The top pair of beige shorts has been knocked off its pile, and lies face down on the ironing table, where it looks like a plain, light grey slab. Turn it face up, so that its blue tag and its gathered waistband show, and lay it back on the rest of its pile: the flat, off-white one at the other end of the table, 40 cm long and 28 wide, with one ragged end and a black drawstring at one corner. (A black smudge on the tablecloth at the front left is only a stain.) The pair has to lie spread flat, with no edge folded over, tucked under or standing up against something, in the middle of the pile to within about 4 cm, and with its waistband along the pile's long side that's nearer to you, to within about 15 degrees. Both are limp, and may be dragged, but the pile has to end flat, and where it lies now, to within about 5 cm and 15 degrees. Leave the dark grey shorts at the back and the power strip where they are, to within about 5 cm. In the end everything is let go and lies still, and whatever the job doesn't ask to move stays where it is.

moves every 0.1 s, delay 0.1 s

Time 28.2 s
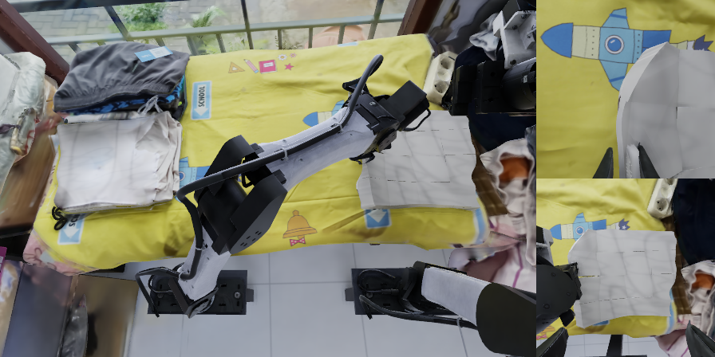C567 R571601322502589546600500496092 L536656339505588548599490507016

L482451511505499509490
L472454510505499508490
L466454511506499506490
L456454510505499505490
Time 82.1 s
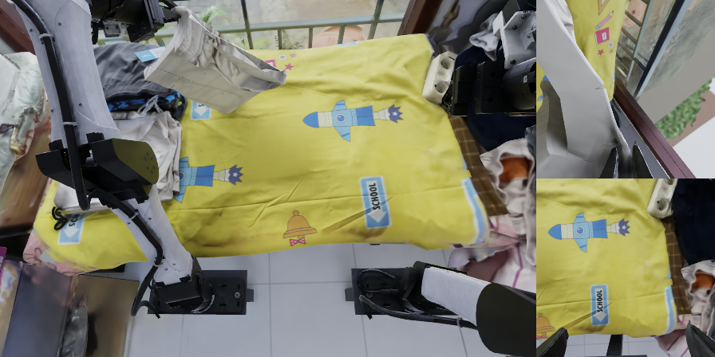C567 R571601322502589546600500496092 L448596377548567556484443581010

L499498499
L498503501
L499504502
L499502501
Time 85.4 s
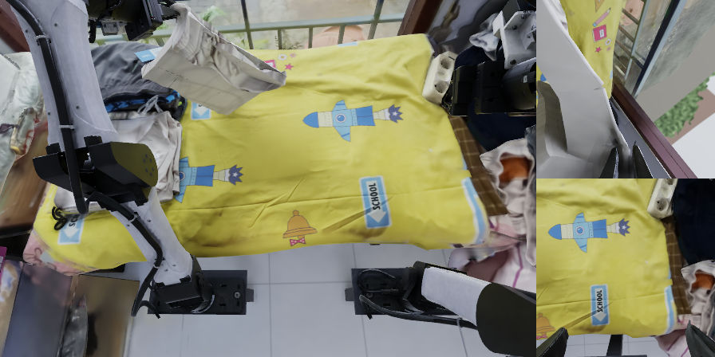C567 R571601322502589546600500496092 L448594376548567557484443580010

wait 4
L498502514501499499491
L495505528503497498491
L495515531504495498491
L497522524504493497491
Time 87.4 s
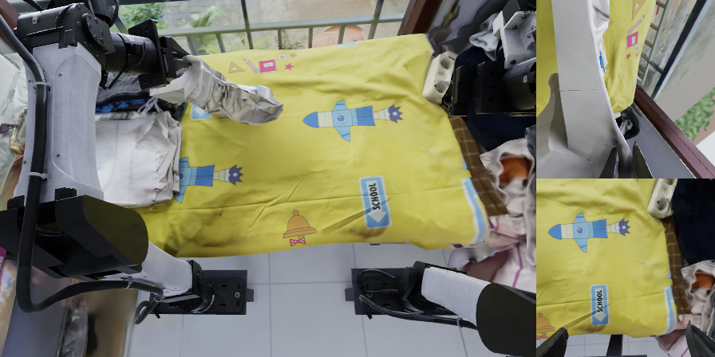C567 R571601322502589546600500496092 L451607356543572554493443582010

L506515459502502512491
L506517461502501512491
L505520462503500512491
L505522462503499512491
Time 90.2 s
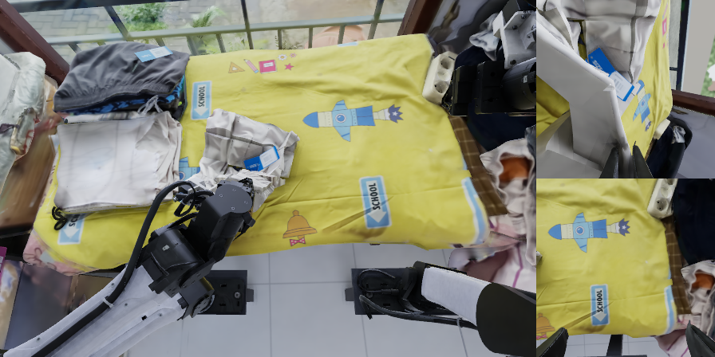C567 R571601322502589546600500496092 L475645309520559578522420556009

L475558483488494514491
L475558483488494514491
L474559483487494515491
L473557484487494515491
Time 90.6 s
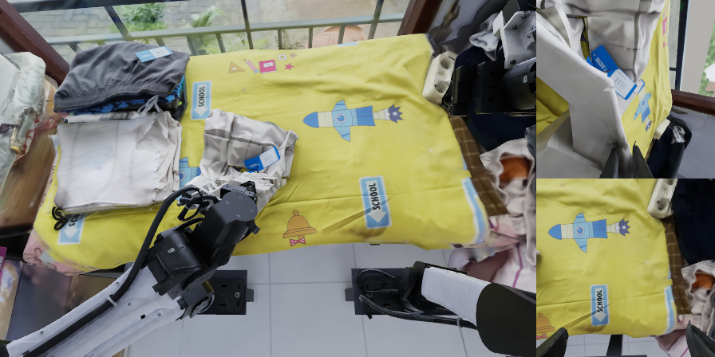C567 R571601322502589546600500496092 L476648308520558579521419554009

L472555485486494515491
L472554486486495515491
L473553486487495515491
L472553486487495515491
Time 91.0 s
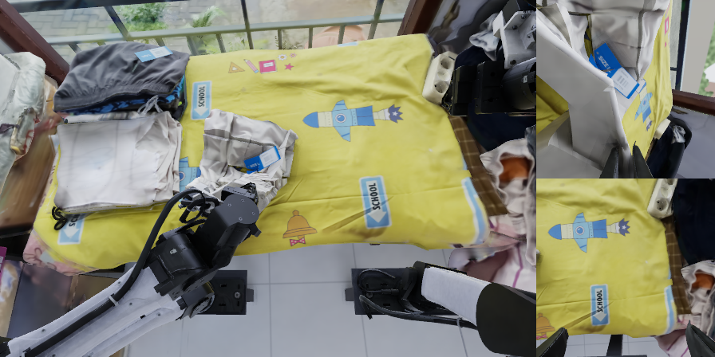C567 R571601322502589546600500496092 L476648307520558579521419555009

L472553486487495516491
L472552486487495516491
L472551487487495516491
L472551487487495516491
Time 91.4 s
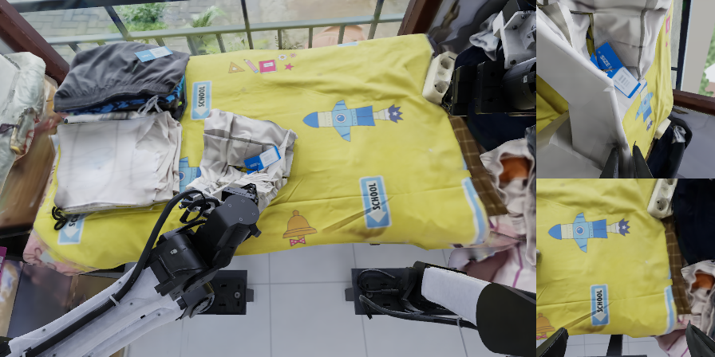C567 R571601322502589546600500496092 L476649307520559579520419555009

L472550487487495516491
L472550487487495516491
L473550487487495516491
L472549487487495516491
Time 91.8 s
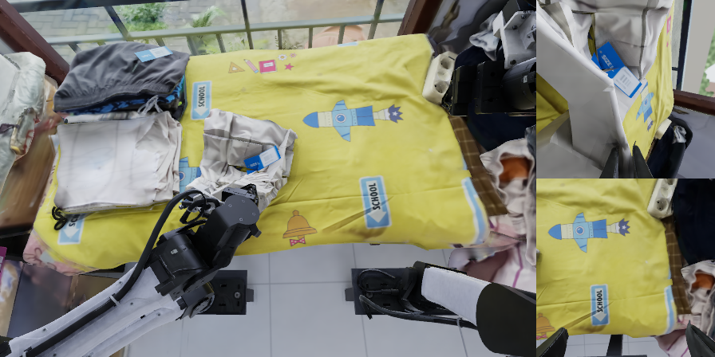C567 R571601322502589546600500496092 L476649307520559578520419556009

L472549487488495516491
L473547488488495515491
L474544489489495515491
L475539490490496515491
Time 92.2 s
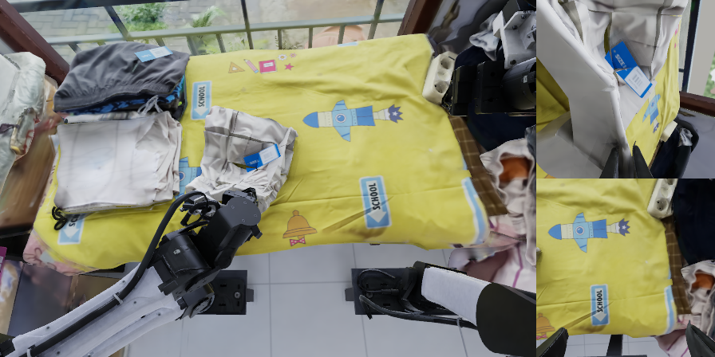C567 R571601322502589546600500496092 L473657305515565574524425561009

L481523494494497510491
L482518495496497509491
L483518495496497510491
L482518495496497510491
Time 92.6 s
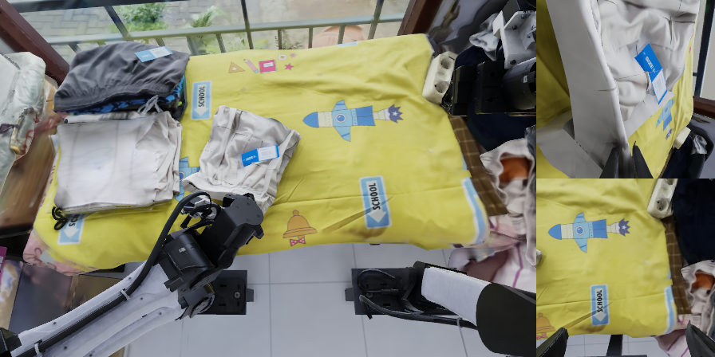C567 R571601322502589546600500496092 L473658305515566573524426562009

L482518495496497510491
L483518495496497510491
L483518496496497510491
L482518496496497510491
L483518495496497510491
L483518495496497510491
L482518496496497510491
L500500500500500500491
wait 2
L498502499
L497502498499500501514
L497502496499500501513
L496500494499500501520
L494500492499500502511
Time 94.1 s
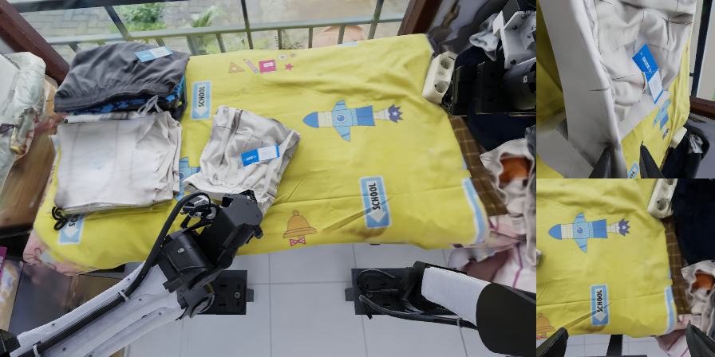C567 R571601322502589546600500496092 L473657305515565574522424562023

L496479494499505504512
L499458496500510506508
L500453505503518506508
L500456515506523505500
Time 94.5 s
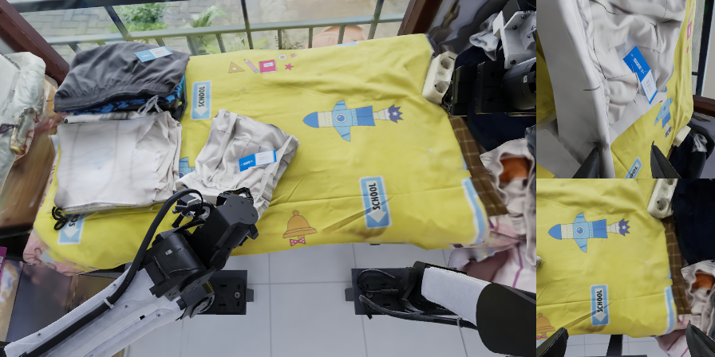C567 R571601322502589546600500496092 L471651303515567572527427563039

L493468521506528508500
L490474525507532510500
L487477528509535511500
L487480530510537512500
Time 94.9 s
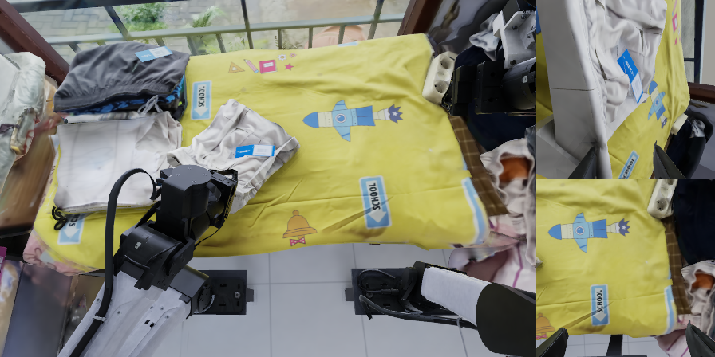C567 R571601322502589546600500496092 L464644311525567570538427557042

L494482522511531510500
L493480524513531510500
L488477529515531510500
L483478535515532510500
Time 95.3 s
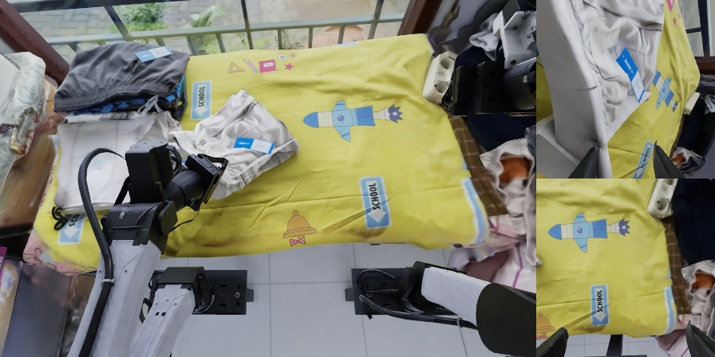C567 R571601322502589546600500496092 L458643319539569561556429543042

L483481534516534511500
L482481534518534511505
L480480535520534512505
L478481537521533513500
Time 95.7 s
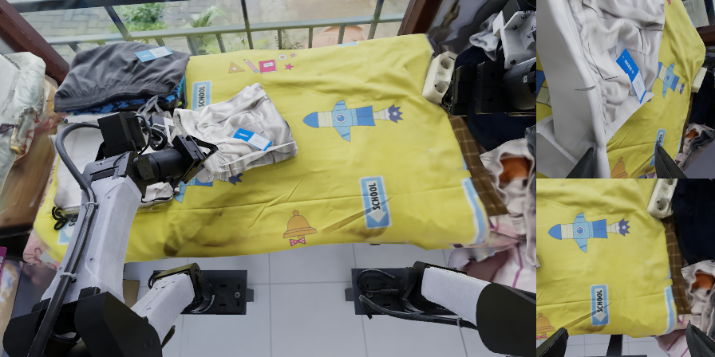C567 R571601322502589546600500496092 L452644327551569551566431527045

L475484539521532513500
L474487538520530513500
L475489535520527513500
L478490530520523512500
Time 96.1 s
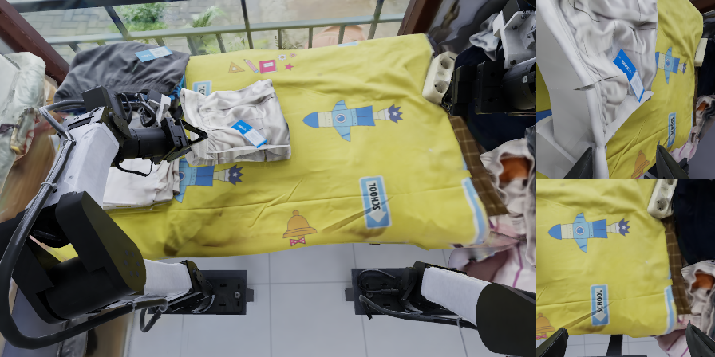C567 R571601322502589546600500496092 L445644336562568539573432503046

L483489523518517510500
L484490520515514509500
L484490519513512509500
L484492520512511509500
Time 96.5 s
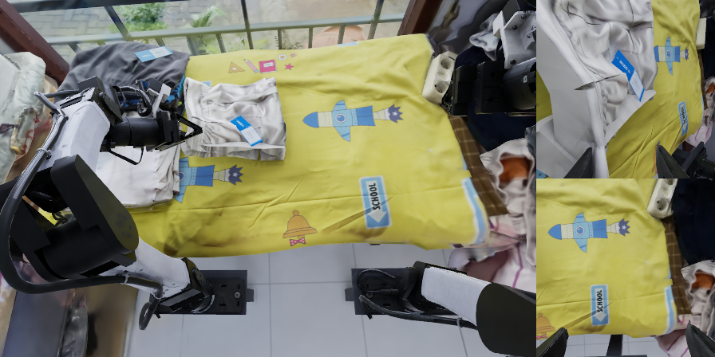C567 R571601322502589546600500496092 L442644341566567534575435484046

L484493518511509508500
L485493516511508508500
L485493516510508508500
L485493516510508507500
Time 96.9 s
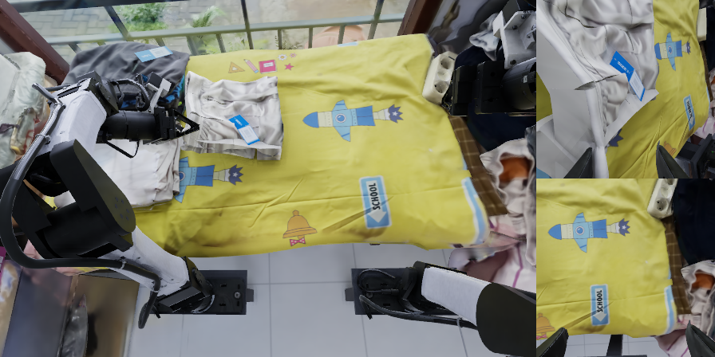C567 R571601322502589546600500496092 L440645344567567531574437477046

L484493516509507507500
L486493513509505507500
L488492511508504507500
L490492509508503506500
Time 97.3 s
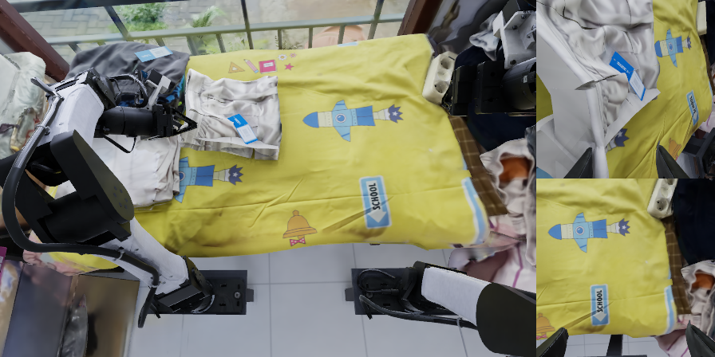C567 R571601322502589546600500496092 L439645346568567530574438473046

L490492509507502506500
L490493509507501506500
L490493509506501506500
L490494508505501505500
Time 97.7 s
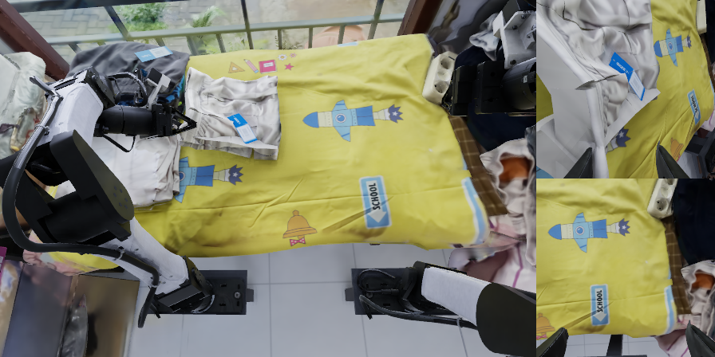C567 R571601322502589546600500496092 L438644346567568530574440470046

L493495506504501504500
L496498503
hold
hold
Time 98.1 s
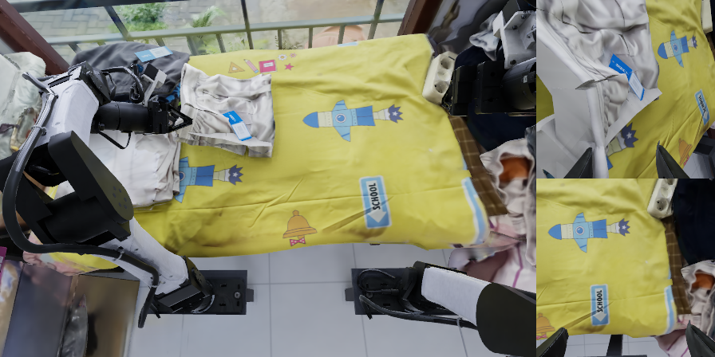C567 R571601322502589546600500496092 L436643348565569532576444467046

hold
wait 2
L501500500500499499460
L501500500500499499460
L504500499499500498476
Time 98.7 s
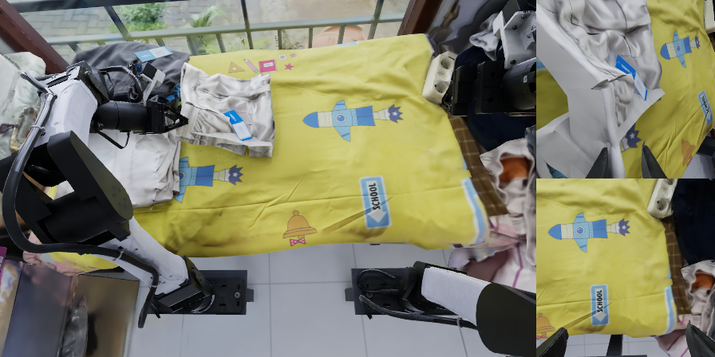C567 R571601322502589546600500496092 L435643348563570533577446467017

L506499498499500498490
L506500498499500498491
L505500498499500498491
L506502490498493498491
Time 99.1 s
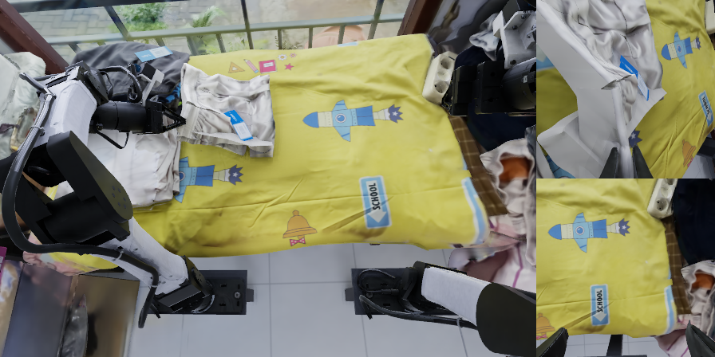C567 R571601322502589546600500496092 L434643348563570533577446468010

L507503482497486498491
L509502474494480498491
L509500472493476498491
L509503471492475499491
